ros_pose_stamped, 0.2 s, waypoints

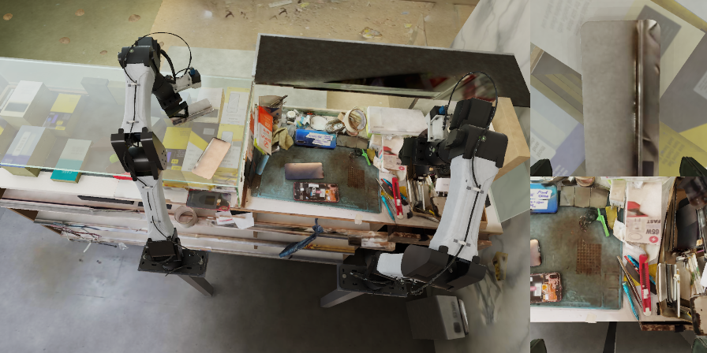R 274 -358 301, 45 0 -89, -2 -100 -1, 92. L 452 344 207, 22 -24 -94, -83 -56 -5, 83. Camera -182 26 982, 46 2 -89, 9 -100 2
right_pose: {position: {x: 0.2744, y: -0.3581, z: 0.3010}, orientation: {x: -0.973, y: 0.009, z: -0.230, w: 0.002}}
right_gripper: {position: 0.0922}
left_pose: {position: {x: 0.4523, y: 0.3436, z: 0.2069}, orientation: {x: 0.868, y: -0.467, z: 0.158, w: 0.055}}
left_gripper: {position: 0.0829}

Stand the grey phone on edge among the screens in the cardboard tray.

left_pose: {position: {x: 0.4492, y: 0.3491, z: 0.1857}, orientation: {x: 0.875, y: -0.461, z: 0.130, w: 0.075}}
left_gripper: {position: 0.0826}
